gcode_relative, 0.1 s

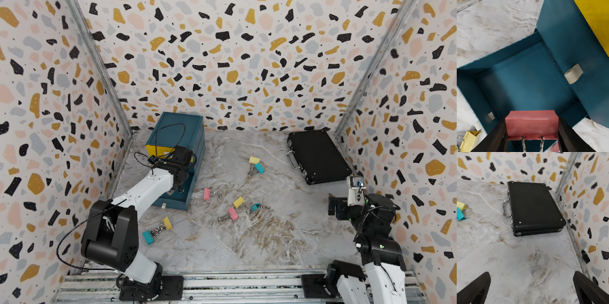R 233 -346 210, 88 -14 -46, -7 -98 16, 89. L 350 278 122, 47 31 -83, 75 -63 19, 49. Camera -147 76 874, 66 -3 -75, -1 -100 3

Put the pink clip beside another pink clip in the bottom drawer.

T2 G91 G1 X0.9 Y1.9 Z-2.6 A0.0 B0.0 C0.2 S5.8
